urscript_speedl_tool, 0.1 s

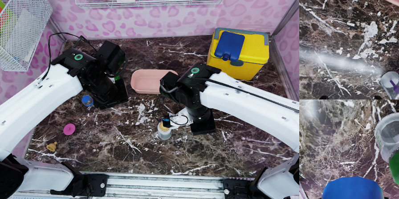R 132 553 193, 29 96 0, -5 1 100, 53. L -151 525 268, 8 99 13, 96 -11 25, 44. Camera 699, -7 88 46, 100 8 0

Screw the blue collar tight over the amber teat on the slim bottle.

speedl(in_tool([0.055, -0.072, -0.004, 0.02, 0.01, 0.10]), a=5) # right
rq_move(222) # right
speedl(in_tool([0.000, 0.000, 0.000, 0.00, 0.00, 0.00]), a=5) # left
rq_move(130) # left
